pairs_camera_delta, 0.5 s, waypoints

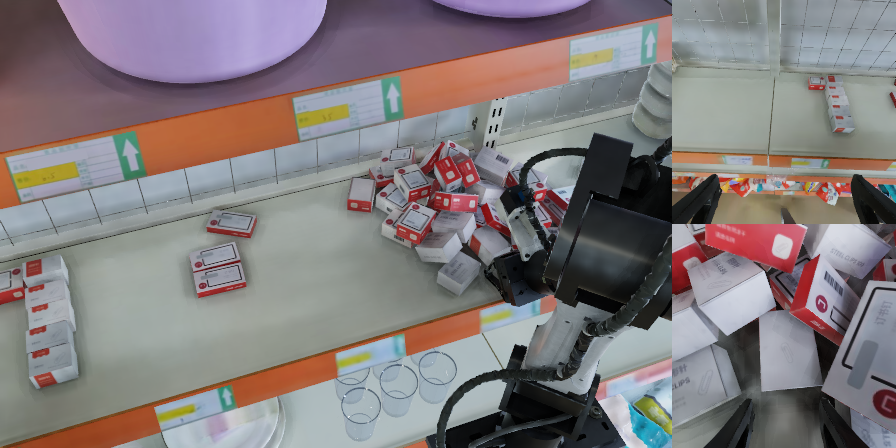R 238 62 929, -30 2 95, 91 -29 29, 48. L -447 179 514, -28 -23 93, 94 -28 21, 93. Camera 737, 0 -68 -73

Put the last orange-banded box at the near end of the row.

R: position x=+0 y=-10 z=+6 rotation rx=+0.8 ry=-0.8 rz=-2.0 grip=+1 | L: position x=+0 y=+0 z=+0
